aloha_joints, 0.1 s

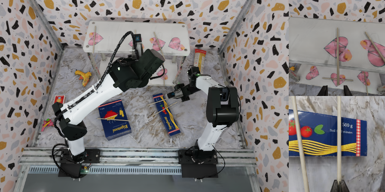R joints 2 108 65 -43 -36 -111, 333 -191 51, 4 59 -81, 90 32 28, 4. L joints -57 107 125 -63 -54 -40, 350 11 394, 91 9 -42, 10 -99 2, 23. Camera -125 -13 946, 46 -1 -89, 0 -100 1
[-1.001, 1.875, 2.176, -1.091, -0.949, -0.691, 0.24, 0.036, 1.885, 1.136, -0.753, -0.626, -1.938, 0.04]

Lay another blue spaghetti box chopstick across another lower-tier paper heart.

[-1.002, 1.911, 2.202, -1.127, -0.946, -0.702, 0.25, 0.038, 1.859, 1.162, -0.778, -0.616, -1.938, 0.00]
